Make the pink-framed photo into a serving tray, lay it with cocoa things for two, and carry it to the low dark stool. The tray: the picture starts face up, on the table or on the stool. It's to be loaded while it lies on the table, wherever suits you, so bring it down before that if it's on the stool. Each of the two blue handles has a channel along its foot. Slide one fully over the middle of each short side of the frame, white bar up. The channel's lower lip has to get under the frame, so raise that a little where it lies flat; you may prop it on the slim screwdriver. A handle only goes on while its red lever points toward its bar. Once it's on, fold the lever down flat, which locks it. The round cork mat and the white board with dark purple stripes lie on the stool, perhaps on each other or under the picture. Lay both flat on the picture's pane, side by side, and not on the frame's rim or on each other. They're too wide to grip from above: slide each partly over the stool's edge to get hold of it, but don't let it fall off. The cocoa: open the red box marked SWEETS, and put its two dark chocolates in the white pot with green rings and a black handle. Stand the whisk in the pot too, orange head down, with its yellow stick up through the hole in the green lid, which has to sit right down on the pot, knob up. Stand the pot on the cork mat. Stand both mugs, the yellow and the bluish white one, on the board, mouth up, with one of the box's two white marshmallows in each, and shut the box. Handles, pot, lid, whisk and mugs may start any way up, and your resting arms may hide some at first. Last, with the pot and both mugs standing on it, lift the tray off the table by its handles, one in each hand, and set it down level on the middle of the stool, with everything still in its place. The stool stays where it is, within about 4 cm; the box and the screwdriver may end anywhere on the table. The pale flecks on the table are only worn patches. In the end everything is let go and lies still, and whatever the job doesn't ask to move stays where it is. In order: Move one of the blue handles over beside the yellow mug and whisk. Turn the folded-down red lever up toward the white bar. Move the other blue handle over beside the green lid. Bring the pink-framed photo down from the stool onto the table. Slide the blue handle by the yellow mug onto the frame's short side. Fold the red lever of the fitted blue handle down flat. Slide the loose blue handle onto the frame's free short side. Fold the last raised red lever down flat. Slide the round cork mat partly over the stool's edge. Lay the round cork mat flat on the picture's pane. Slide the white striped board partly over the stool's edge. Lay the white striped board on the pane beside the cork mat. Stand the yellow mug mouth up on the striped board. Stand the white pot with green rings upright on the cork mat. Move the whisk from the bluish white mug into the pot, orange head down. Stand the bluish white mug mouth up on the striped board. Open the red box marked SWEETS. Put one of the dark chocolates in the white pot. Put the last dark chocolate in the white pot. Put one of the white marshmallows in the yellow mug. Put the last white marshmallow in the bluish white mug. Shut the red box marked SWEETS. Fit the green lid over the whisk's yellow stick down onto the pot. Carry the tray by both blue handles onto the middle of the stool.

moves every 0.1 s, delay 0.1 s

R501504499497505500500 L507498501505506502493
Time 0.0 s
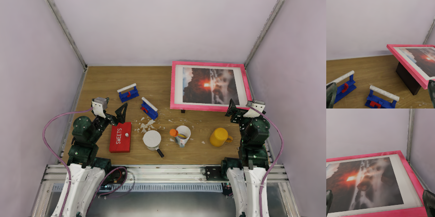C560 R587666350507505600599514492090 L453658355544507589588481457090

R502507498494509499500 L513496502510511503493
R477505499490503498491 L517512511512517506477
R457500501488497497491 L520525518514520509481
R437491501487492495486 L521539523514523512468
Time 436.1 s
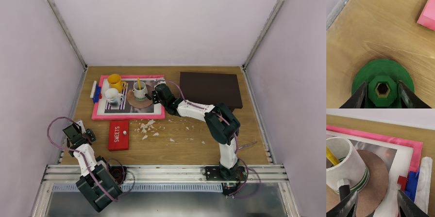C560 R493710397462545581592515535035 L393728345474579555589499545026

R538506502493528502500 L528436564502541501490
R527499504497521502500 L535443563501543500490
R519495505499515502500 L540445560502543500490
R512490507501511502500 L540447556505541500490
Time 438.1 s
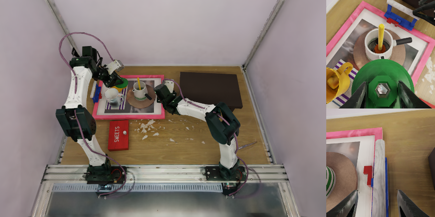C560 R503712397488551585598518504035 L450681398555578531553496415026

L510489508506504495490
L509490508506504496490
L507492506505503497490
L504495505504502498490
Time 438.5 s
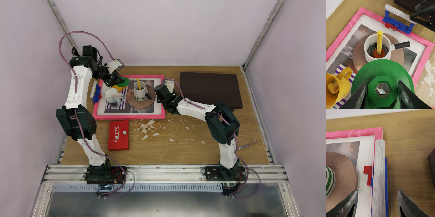C560 R504712397488551585598518504035 L452679399558575531550497414026

L501497504503500499490
L499499503
L499500501
hold
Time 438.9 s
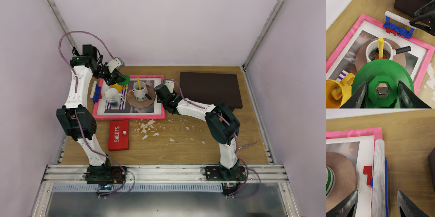C560 R504712397488551585598518504035 L453678400560573533549499413026

L499502498
L499502498
L499502498
L499502498
L499502498
L499502498
L499502498
L499501498
hold
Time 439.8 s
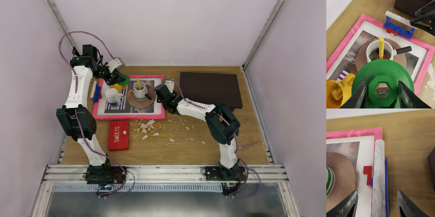C560 R504712397488551585598518504035 L453678400560573533549499413026

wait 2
L503500503
L507501507499498501490
L518501513
L529501520
L536499528502499502490
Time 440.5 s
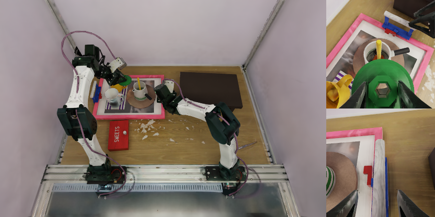C560 R504712397487551585598518504035 L456678400559574532550497413026

L539497535504499501490
L531501532504499501490
L522505527503499501490
L510507519502498501490
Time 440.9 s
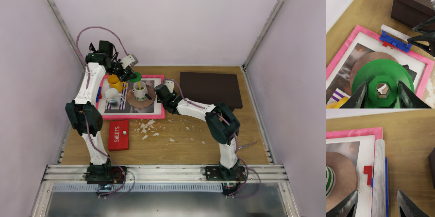C560 R504712397487551585598518504035 L470679406560574531547498412026

L502507515502498501490
L500503512503498501490
L500502510503499501490
L499503509
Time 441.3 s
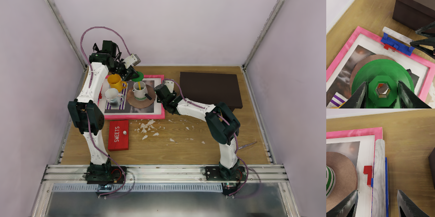C560 R504712397487551585598518504035 L470680408559574531549498413026

L499504507
L500504507
L500504507
L500504506
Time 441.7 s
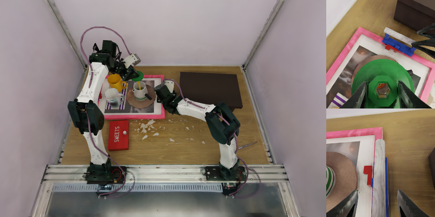C560 R504712397487551585598518504035 L470680409559574533549499413026

L500504505
L500504503
L501503502
hold
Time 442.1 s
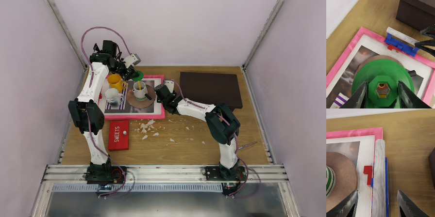C560 R504712397487551585598518504035 L470681410558574533549500413026

hold
L500498500
L500498500
L500498500
L500498500
L500498500
L500498500
L500498500
L500498500
L500499501
L501499501
L501500502
L502501502
L502501502
L502501501
L502501501
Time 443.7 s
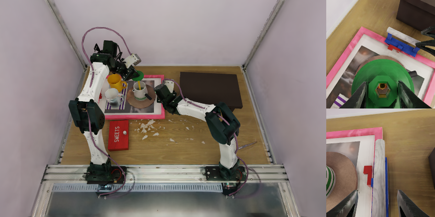C560 R504712397487551585598518504035 L470681410558574533549500413026

hold
hold
hold
hold
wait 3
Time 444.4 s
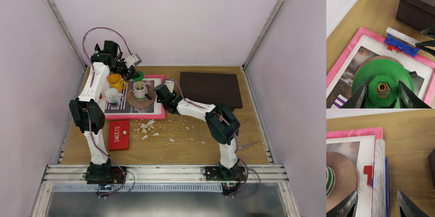C560 R504712397487551585598518504035 L471682410559574533549500413026

L500499501
L500499502
L500501502
L501504502501500500490
L501507501
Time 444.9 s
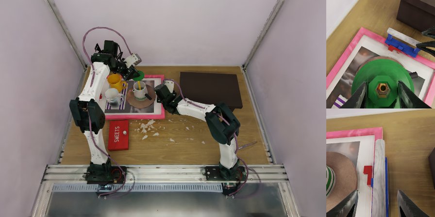C560 R504712397487551585598518504035 L471682411559574533549500413026

L500511500
L500516497
L499516495
L499510495
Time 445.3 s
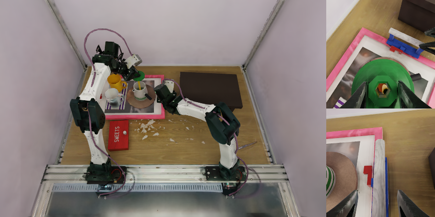C560 R504712397487551585598518504035 L472684413559573535549502413026

L497510491497499501490
L497511488495499501490
L497511487494499502490
L497511487494500502490
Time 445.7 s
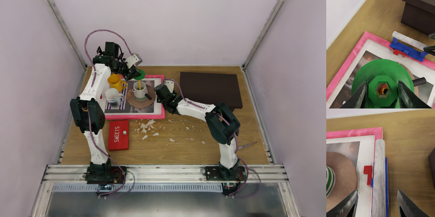C560 R504712397487551585598518504035 L472684414560571537549504413026

L497511486494500502490
L497511486494500502490
L497511487494500502490
L497511490494500502490
L497510493495500502490
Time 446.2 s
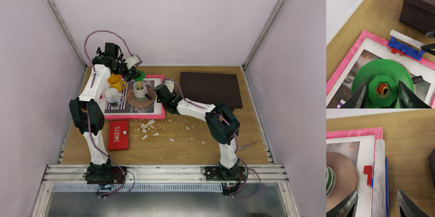C560 R504712397487551585598518504035 L472684412560572536549503413026

L498510495496500501490
L498509496496500501490
L498509497497500501490
L498508498497500501490
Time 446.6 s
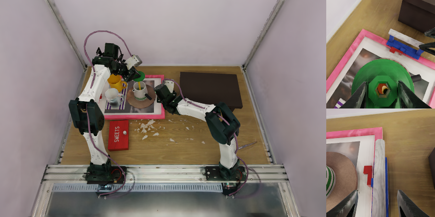C560 R504712397487551585598518504035 L471684412560572536549502413026

L498508498497500501490
L498508498497500501490
L498508498497500501490
L498508498497500501490
L498508498497500501490
L498508498497500501490
L498508498497500501490
L498508498497500501490
L498508497496500501490
L498507496496500502490
L497503497496499502490
L497499497496499502490
L497496498497499501490
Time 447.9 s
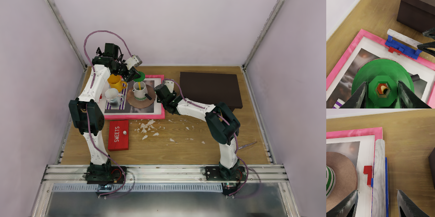C560 R504712397487551585598518504035 L472684410560573533549500413026

L497492501
L498491506
L498490509504499501490
L499491512505499500490
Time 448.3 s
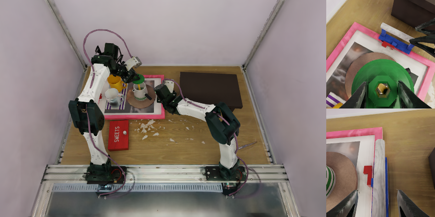C560 R504712397487551585598518504035 L471684407559575529549495413026

L499490514507499500490
L499490514507499500490
L499490514507499500490
L499491514506500500490
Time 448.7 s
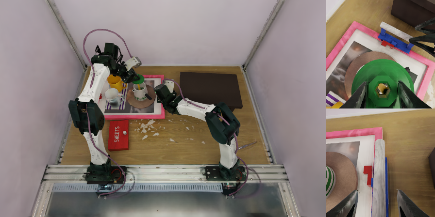C560 R504712397487551585598518504035 L471684407558576529549496413026

L500491512506500499490
L501491509505500499490
L501491504504501499490
L501492503504501499490
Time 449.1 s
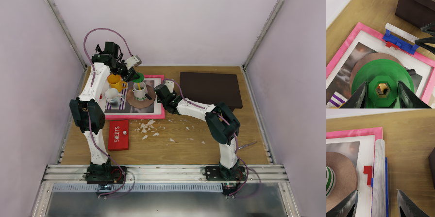C560 R504712397487551585598518504035 L470684410557576531550498413026

L501492502503501498490
L502492502503501498490
L502492501503501498490
L503492501503501498490
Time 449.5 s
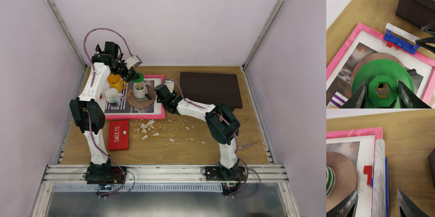C560 R504712397487551585598518504035 L470684410557576531550498413026

L503493501502501498490
L503493500
L502494499
L502495499
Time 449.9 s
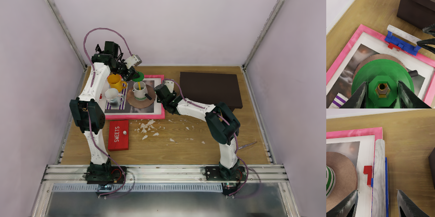C560 R504712397487551585598518504035 L471683411557575533550500413026

L502497498
L501498498
L501498498
hold
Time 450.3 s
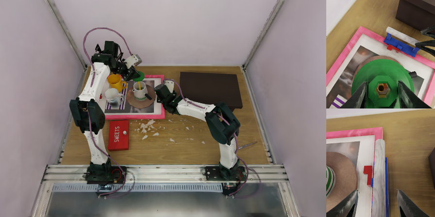C560 R504712397487551585598518504035 L471682410559574532549499413026

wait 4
L499499500
L499500501501500500490
L499503500
L499506500
L499507499
L499508497
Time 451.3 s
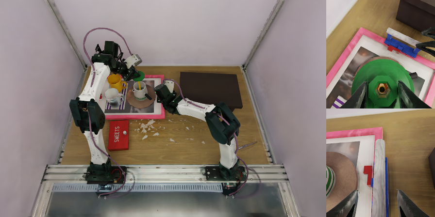C560 R504712397487551585598518504035 L471683411559574533549500413026

L499504497
L499501497
L499499497
L499499497
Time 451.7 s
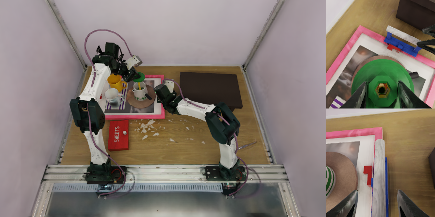C560 R504712397487551585598518504035 L471685411559574532549499413026

L499499497
L499500497
hold
hold
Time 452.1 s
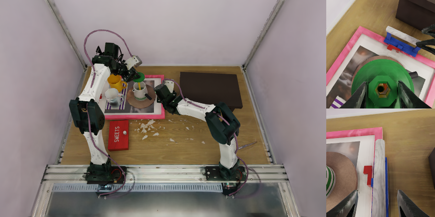C560 R504712397487551585598518504035 L471684410559574533548500412026

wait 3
L499501501499499500490
L499500501
L499499502
L499499503
L499499503
L500499502
L500499502
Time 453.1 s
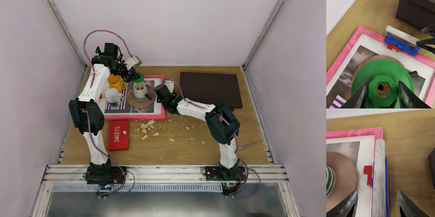C560 R504712397487551585598518504035 L471684410559574533549500413026

L500499502
L500499502
L500502502
L500505501
L500508501
